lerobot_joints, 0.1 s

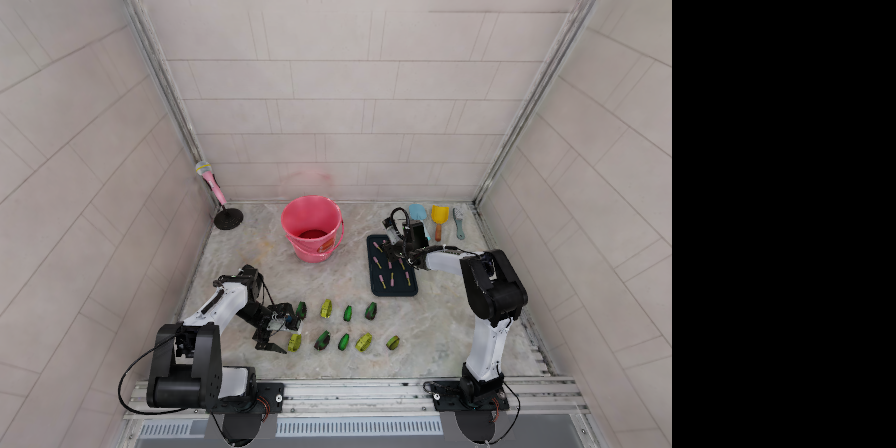R joints 16 114 65 7 -13 -10, 478 -129 52, 63 41 -66, -54 84 1, 28. L joints -1 77 39 -65 38 110, 144 197 71, -20 -61 -77, 95 -30 0, 87. Camera -127 66 892, 65 -1 -76, -1 -100 0
{"right_j1.pos": 16.1, "right_j2.pos": 113.7, "right_j3.pos": 64.8, "right_j4.pos": 6.7, "right_j5.pos": -13.2, "right_j6.pos": -10.5, "right_grip.pos": 30, "left_j1.pos": -1.3, "left_j2.pos": 77.5, "left_j3.pos": 39.4, "left_j4.pos": -64.9, "left_j5.pos": 38.5, "left_j6.pos": 110.0, "left_grip.pos": 93}

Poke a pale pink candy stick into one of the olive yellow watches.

{"right_j1.pos": 17.8, "right_j2.pos": 117.7, "right_j3.pos": 64.9, "right_j4.pos": 12.1, "right_j5.pos": -11.0, "right_j6.pos": -8.5, "right_grip.pos": 29, "left_j1.pos": -3.3, "left_j2.pos": 79.9, "left_j3.pos": 34.5, "left_j4.pos": -53.3, "left_j5.pos": 38.9, "left_j6.pos": 106.4, "left_grip.pos": 93}
